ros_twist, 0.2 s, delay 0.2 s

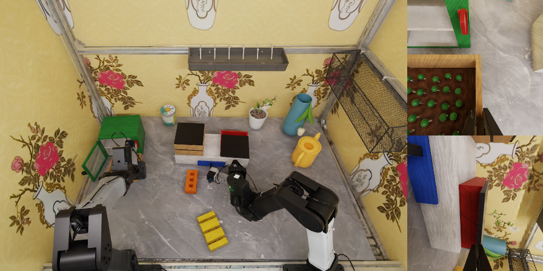R 395 -68 99, 98 -4 -19, 19 1 98, 0. L 371 332 102, 66 3 -75, 6 -100 2, 7. Camera -130 61 894, 65 0 -76, 0 -100 0

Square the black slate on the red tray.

right_twist: {linear: {x: 0.000, y: 0.000, z: 0.000}, angular: {x: 0.00, y: 0.00, z: 0.00}}
right_gripper: {position: 0.000}
left_twist: {linear: {x: 0.002, y: 0.093, z: -0.093}, angular: {x: 0.01, y: -0.03, z: 0.07}}
left_gripper: {position: 0.000}
